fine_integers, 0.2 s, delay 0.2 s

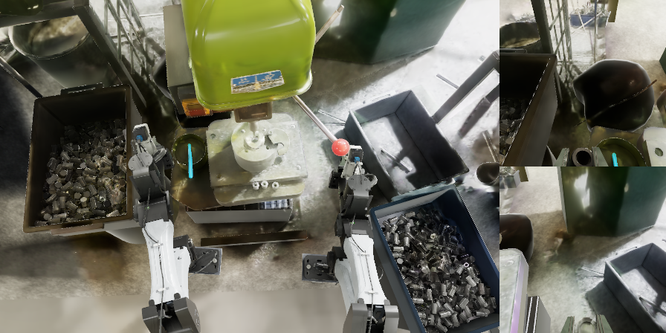R 302 -232 150, 93 -2 -36, -2 -100 0, 16. L 292 323 237, 89 28 -36, 30 -96 0, 18. Camera -102 -1 1170, 34 5 -94, 7 -100 -3
30171,-23156,15040,25795,-208,17698,1627,29178,32271,23673,-24343,-3706,-16681,1753

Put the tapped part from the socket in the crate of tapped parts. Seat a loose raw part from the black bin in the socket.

29985,-29418,13870,25611,-2752,16022,0,30142,26024,20535,-25376,-1118,-17764,0
